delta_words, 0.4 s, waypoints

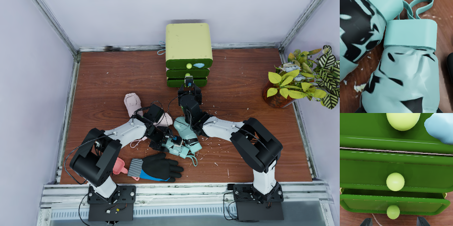R 71 821 440, -2 31 95, 100 -6 4, 46. L -16 911 189, 56 79 -23, -35 -3 -94, 52. Camera 927, -2 93 35, 100 2 0

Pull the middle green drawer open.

R left 2 up 12 away 6 tipaway 3 cw 2 tipleft 3 close 1 L right 2 up 8 away 4 tipaway 1 tipright 1 close 34
